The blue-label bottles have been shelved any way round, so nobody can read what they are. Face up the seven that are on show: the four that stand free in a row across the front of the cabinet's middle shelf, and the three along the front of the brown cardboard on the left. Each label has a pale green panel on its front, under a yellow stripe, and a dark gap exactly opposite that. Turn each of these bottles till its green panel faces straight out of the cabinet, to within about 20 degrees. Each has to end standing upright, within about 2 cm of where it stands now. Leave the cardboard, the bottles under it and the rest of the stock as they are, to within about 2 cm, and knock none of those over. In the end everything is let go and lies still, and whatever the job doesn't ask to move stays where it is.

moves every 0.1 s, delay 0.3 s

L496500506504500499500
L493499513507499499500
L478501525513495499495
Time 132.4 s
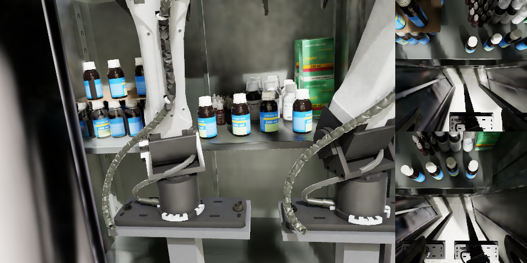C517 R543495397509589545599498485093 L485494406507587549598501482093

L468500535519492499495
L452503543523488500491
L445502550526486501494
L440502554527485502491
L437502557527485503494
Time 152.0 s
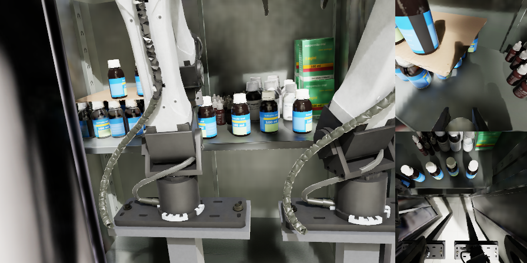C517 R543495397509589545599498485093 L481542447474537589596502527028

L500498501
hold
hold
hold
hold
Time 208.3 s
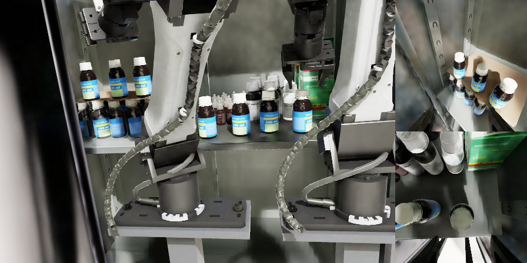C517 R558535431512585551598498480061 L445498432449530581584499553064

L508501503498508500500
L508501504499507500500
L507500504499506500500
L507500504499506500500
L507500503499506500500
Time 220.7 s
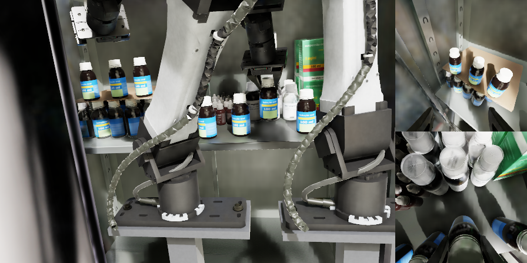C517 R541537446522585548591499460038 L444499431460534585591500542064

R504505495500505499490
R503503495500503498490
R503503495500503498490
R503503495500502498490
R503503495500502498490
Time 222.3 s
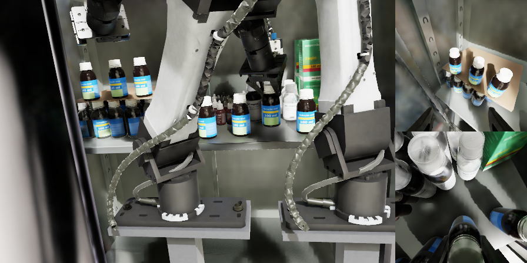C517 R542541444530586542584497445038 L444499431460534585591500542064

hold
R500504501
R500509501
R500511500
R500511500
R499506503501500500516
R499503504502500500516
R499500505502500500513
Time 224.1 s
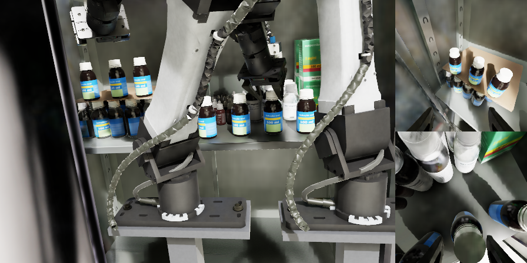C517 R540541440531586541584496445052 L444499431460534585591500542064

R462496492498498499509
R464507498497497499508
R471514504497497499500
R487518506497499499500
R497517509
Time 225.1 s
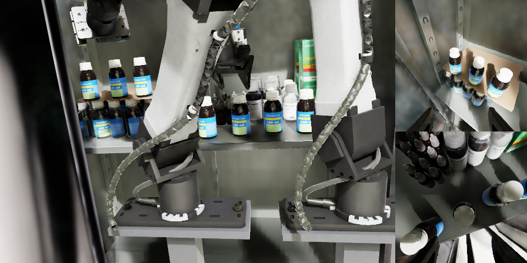C517 R519533436526585546588499452064 L444499431460534585591500542064

R504508499497500498500
R505508499497500498500
R505508499497500498500
R504507499497500498500
R503505499
R502503499
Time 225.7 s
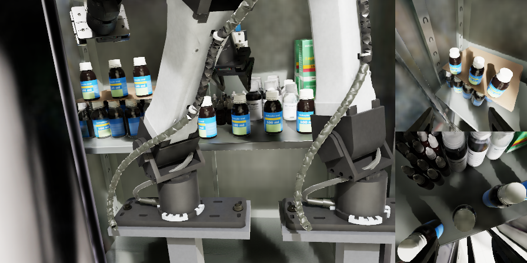C517 R520534437527585546587499451064 L444499431460534585591500542064

R501501499
hold
hold
hold
R500502503500499501500
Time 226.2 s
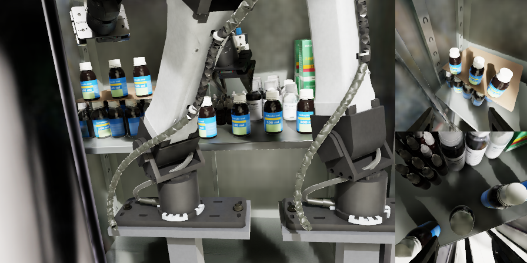C517 R520536437528585544587497451064 L444499431460534585591500542064

R499503507
R500509513501499502500
R499514518501498502500
R500515518502499503500
R501514517501499503500
R499510512501499503500
R498506509501499503500
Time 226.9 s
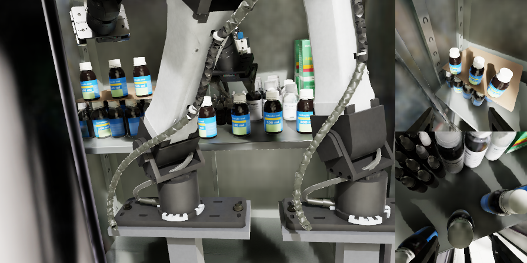C517 R522539440529585543587495451064 L444499431460534585591500542064

R496503506501499503460
R495501504501499503460
R495501503501499502472
R496502502501499502487
R496502502501499502487
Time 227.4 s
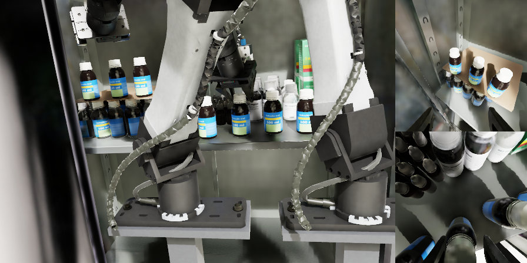C517 R524543443529586543587496451037 L444499431460534585591500542064

R496502502501499502488
R495492503501498503490
R493482505502497503490
R492479505502489503490
R491475504503482503490
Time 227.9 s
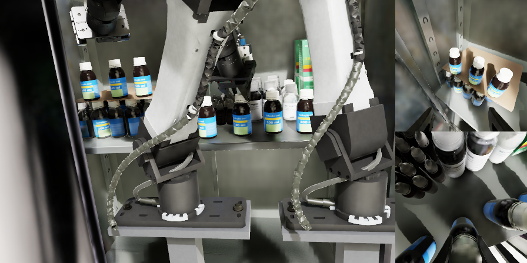C517 R524543443528585544587496452029 L444499431460534585591500542064

R494479504504479502490
R496483503505478502490
R499488503505486501490
R500491504505493501490
R499491504504497501490
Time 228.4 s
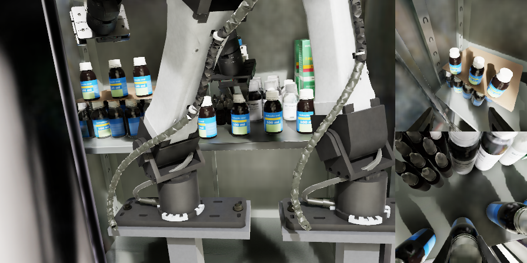C517 R523542443521587544594495465029 L444499431460534585591500542064

R499490503504499501490
R499490502503500501490
R500490502503500502490
R500490502503500502490
R500490502503500502490
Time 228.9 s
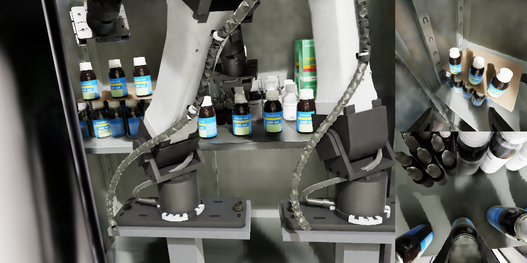C517 R523543443517587547596495473029 L444499431460534585591500542064

R499491502503500501490
R499491502503500501490
R499491502503500501490
R499492502
R499494502
R499498502
hold
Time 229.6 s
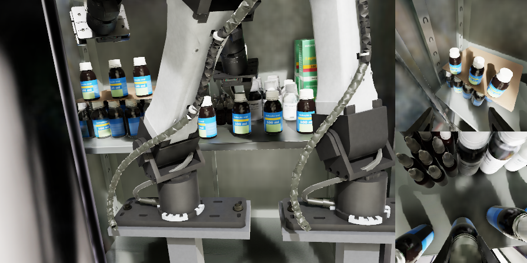C517 R523541443516586548596497473029 L444499431460534585591500542064

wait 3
R500503502
R499507502
R500509501
R501512499
R501512498498500499537
R501510498498500499537
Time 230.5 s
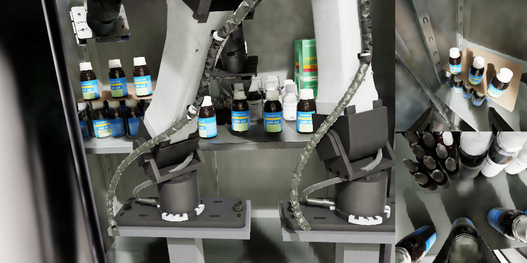C517 R522540444515585550596498473029 L444499431460534585591500542064

R501508499498500499523
R502508497497500499500
R502509496497500498500
R502509496497500498500
R501504489496500498500
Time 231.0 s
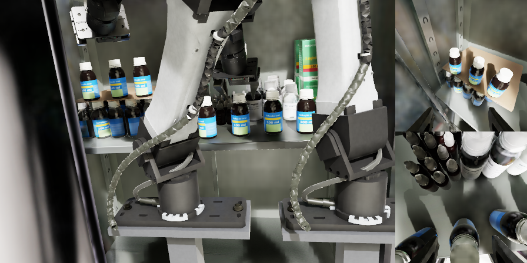C517 R522541445515585551596499473064 L444499431460534585591500542064

R501499483496500497500
R498485476497501497500
R495470472499501498500
R491464475501501499500
R488463483503502500500
R479474490502503500500
R470486492500503499500
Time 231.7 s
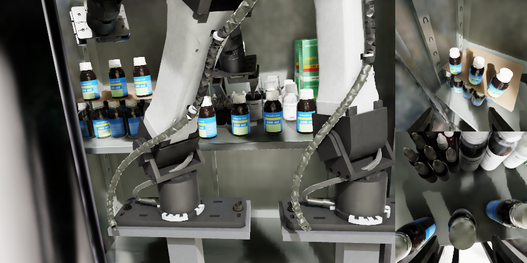C517 R521538439516586549597496475064 L444499431460534585591500542064

R460495495499504499500
R454505498499504499500
R464512501498504499500
R475513503499504499500
R490512506499505500500
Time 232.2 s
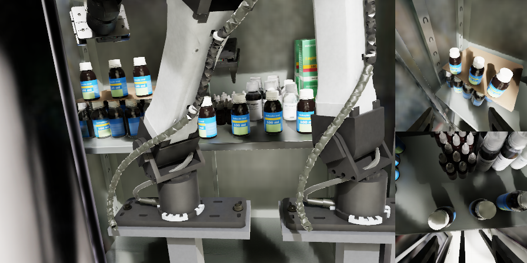C517 R508529436514584552597498477064 L444499431460534585591500542064

R498511509500505500500
R502509508500504500500
R503508507500503500500
R503507505
R503507503
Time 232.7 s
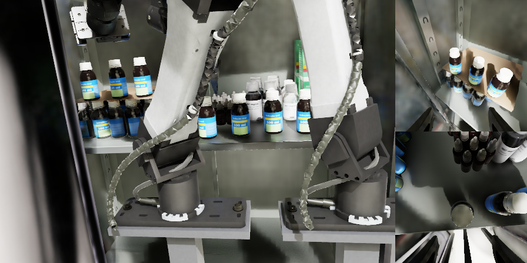C517 R499534437515585550597497476064 L444499431460534585591500542064

R502507501
R502507500
R502508500
R502508500
R502507500
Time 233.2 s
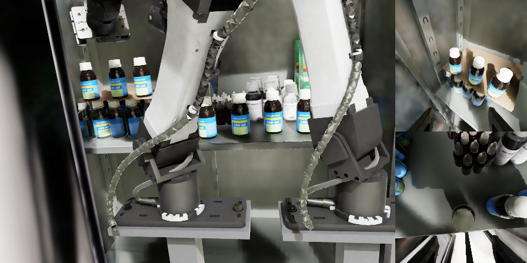C517 R499534438515585551597498475064 L444499431460534585591500542064

R502504500
R502501500
R502500500
R502500500
hold
hold
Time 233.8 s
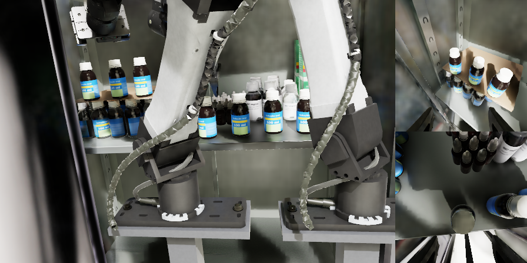C517 R499536438516585550596497474064 L444499431460534585591500542064

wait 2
R500502503500499501500
R499503507
R498508513
R496514518500498502500
R496514519500497503500
R496512518501497503500
R495506513501497503500
R494505508500497503500
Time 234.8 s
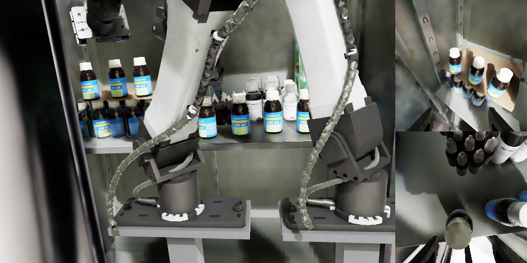C517 R501540441519586548596495471064 L444499431460534585591500542064

R493503504500497503460
R493501503500497503460
R493500502500497502471
R493502499499497502487
R493502499499497502488
